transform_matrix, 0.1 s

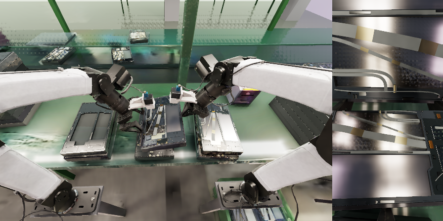R 258 -101 136, 1 54 -84, 100 0 1, 0. L 253 71 105, -5 -54 -84, -100 0 5, 94. Camera -71 -17 557, 64 -3 -77, -3 -100 1
right matrix: 0.000 1.000 0.006 0.258 0.844 -0.003 0.537 -0.101 0.537 0.005 -0.844 0.136; gripper: 0.000
left matrix: 0.025 -0.999 -0.046 0.253 -0.842 0.004 -0.539 0.071 0.539 0.053 -0.841 0.105; gripper: 0.094

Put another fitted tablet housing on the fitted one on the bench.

right matrix: -0.083 0.996 0.028 0.267 0.767 0.046 0.640 -0.044 0.637 0.074 -0.768 0.131
left matrix: -0.052 -0.999 -0.002 0.262 -0.762 0.041 -0.647 0.077 0.646 -0.032 -0.763 0.113
